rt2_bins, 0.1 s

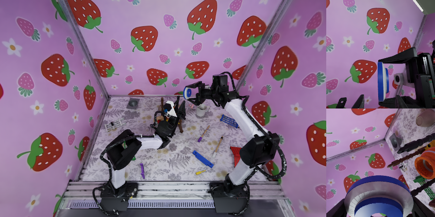R 443 -92 344, 49 79 -38, -42 -18 -89, 77. L 377 -40 334, 83 -38 41, -52 -78 34, 38. Camera -124 55 882, 64 0 -77, 0 -100 -1

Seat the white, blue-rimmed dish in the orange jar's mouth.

0 128 128 129 128 127 128 156 128 128 128 128 128 128 152
